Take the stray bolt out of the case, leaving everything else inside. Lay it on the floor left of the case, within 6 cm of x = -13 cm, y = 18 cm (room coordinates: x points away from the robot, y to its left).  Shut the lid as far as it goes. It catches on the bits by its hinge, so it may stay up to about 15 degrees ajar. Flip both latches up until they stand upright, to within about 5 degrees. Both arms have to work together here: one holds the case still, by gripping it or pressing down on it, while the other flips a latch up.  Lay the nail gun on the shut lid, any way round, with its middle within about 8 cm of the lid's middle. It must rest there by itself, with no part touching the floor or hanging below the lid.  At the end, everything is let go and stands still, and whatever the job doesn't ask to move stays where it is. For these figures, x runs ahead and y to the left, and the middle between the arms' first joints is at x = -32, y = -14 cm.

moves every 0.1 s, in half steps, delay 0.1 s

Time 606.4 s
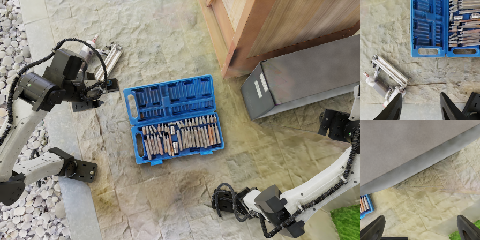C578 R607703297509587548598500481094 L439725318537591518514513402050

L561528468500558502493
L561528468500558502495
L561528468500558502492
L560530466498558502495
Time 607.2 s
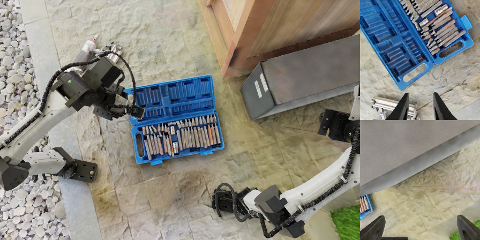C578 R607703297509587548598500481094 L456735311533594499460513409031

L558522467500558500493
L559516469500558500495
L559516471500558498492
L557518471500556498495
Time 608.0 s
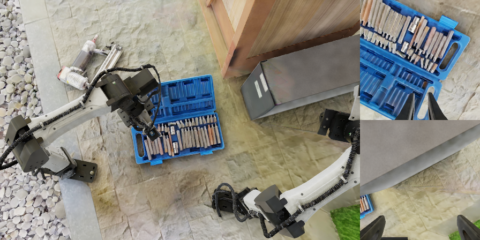C578 R607703297509587548598500481094 L471747305521596485418509443018

L532520477496542501500
L526516480496536501500
L521512483496532499500
L519512482496530501500
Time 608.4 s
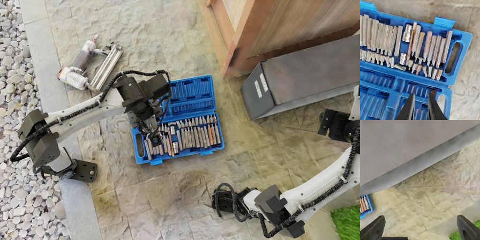C578 R607703297509587548598500481094 L476752303516597481408508461018

L517512482496528501500
L515510482496524501500
L513508485496522501500
L511508485497520503500
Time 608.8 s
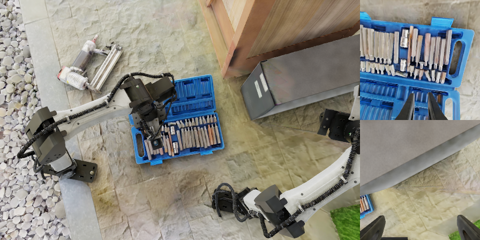C578 R607703297509587548598500481094 L478755302513597480404507471018

L513510485497520503500
L509508486497516503500
L504504489497512503500
L502498491497508503500
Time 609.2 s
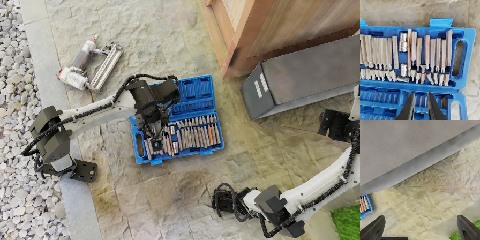C578 R607703297509587548598500481094 L480757301512597479403507478018

L500496492497506503500
L500498492497506503500
L498498490495506503500
L498498490495504503500
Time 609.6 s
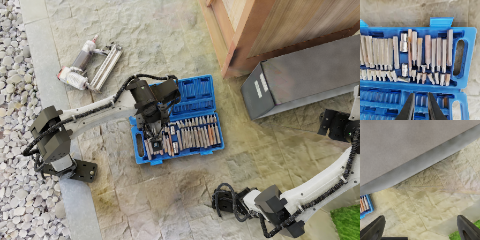C578 R607703297509587548598500481094 L480757301512597479402507479018

L500498490495504503500
L498498490495504505500
L500498490495504503500
L498498490495504503500
L498498490495504505500
L498498490495504505500
L498498490495504505500
L495500489495504505500
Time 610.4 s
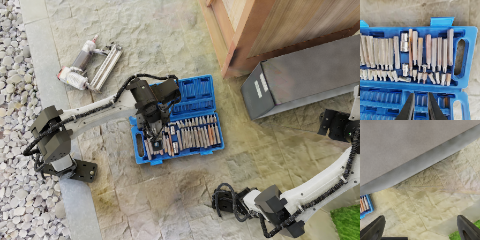C578 R607703297509587548598500481094 L481757301512597479402508480018

L495500489495504505500
L493500487495504505500
L493498487495504505500
L494498489495504505500
L494498489495502505500
L494498489495502505500
L491500488495502505500
L491500488495502505500
L491500488495502505500
L491500488495502505500
L491500488495502505500
L493512485503502505500
L495524485511500506500
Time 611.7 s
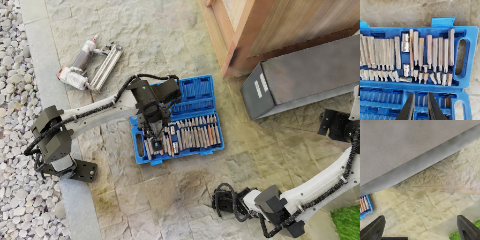C578 R607703297509587548598500481094 L481757301512597479402508481018

L496544482524498505500
L500554490531494503500
L507538503532492497500
L516520517530490489500
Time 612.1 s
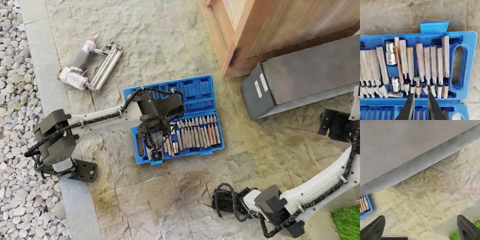C578 R607703297509587548598500481094 L479765295504599485401501485018

L517510523528488486500
L514502519522490487500
L513500513516492488500
L511500514512494489500
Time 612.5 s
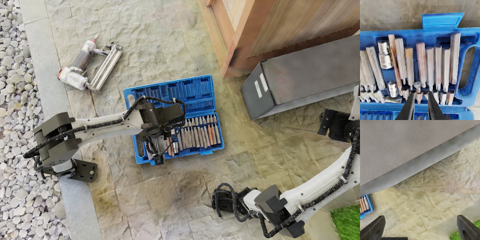C578 R607703297509587548598500481094 L480770296505600495401504484018

L506504511510494490500
L504500509508494492500
L506502509507494492500
L508504508507494492500
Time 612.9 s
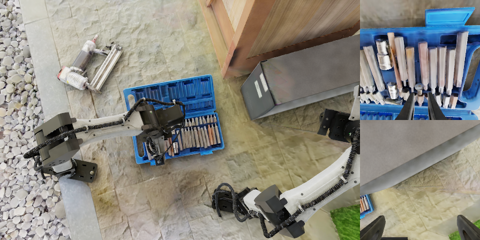C578 R607703297509587548598500481094 L481771296506600497402505483018

L506508507507494492500
L501508506505496495500
L501504506505496495500
L504500507505496495500
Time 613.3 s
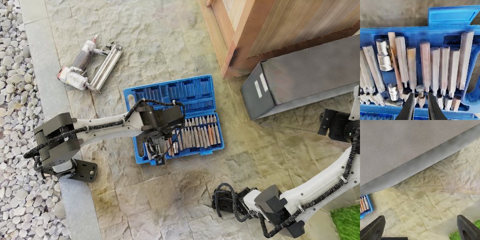C578 R607703297509587548598500481094 L481772297507600497402506483018

L501500506505496495500
L501500506505496495500
L499500506505496497500
L501498506505496497500
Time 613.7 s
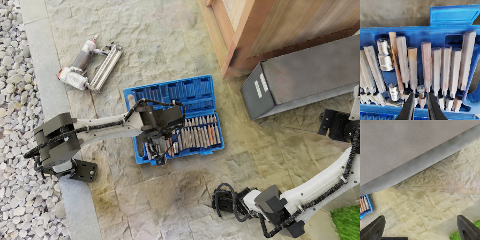C578 R607703297509587548598500481094 L481772297507600498402507483018

L501498506503496495500
L501498506503496495500
L501498506503496495500
L501498506503496495500
L501498506503496495500
L501498506503496495500
L501498506503496497500
L501494506503496497500
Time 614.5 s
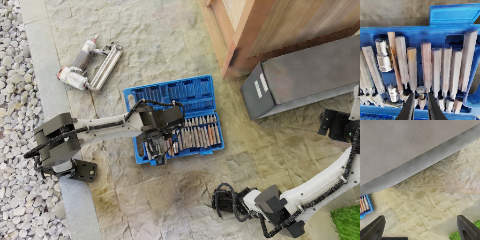C578 R607703297509587548598500481094 L481773297508600498402507483018

L501492506503496497500
L501494504
L501492504
L501492504
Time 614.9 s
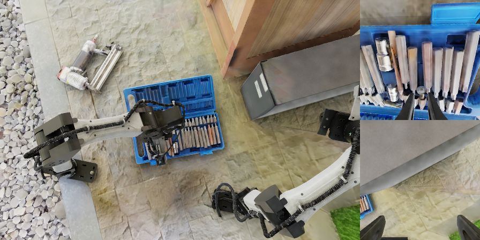C578 R607703297509587548598500481094 L481773297508600498402507482018

L501492504
L501492504
L501492504
L501492504
L500494502
L500496502
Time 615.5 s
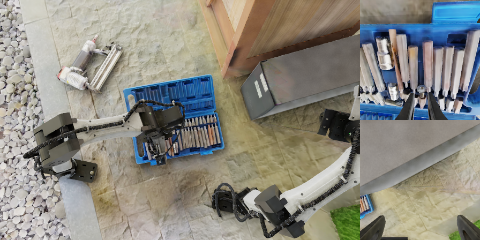C578 R607703297509587548598500481094 L481773297508600499402508481018

hold
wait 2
L500504502
L503508503
L503510503
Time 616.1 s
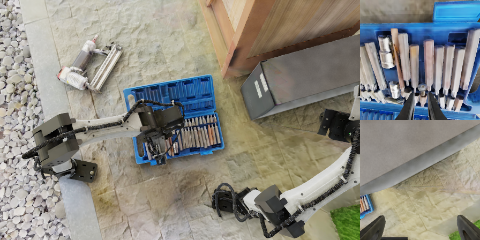C578 R607703297509587548598500481094 L481772297509600500402509481018

L502514502
L500518500
L500520500
L500518500
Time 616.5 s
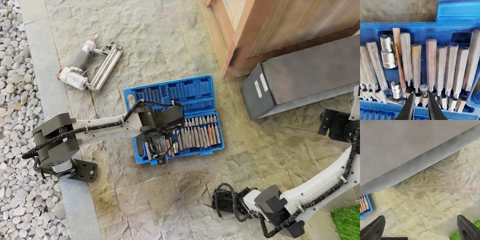C578 R607703297509587548598500481094 L482773298510599500402510481018

L500516500
L498516500
L496516501
L496516499
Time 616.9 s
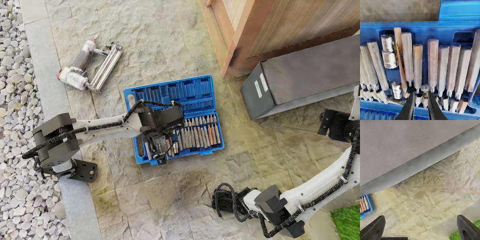C578 R607703297509587548598500481094 L482773298511599500402511481018

L496516499
L496516499
L496516499
L498514498
L498514498
L498512498
L498508498
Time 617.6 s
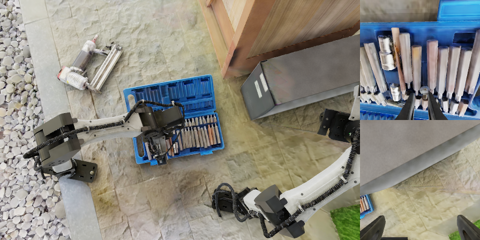C578 R607703297509587548598500481094 L482774298510599500402510481018

L498508498
L498508500
L498508500
L498508500
L498508498
L498508498
L498508498
L498508498
L498506498
L498506498
L498506500
L498506500
L498506498
L498496498
L498486498
L498472498
L498458498
L498450498
L496446499
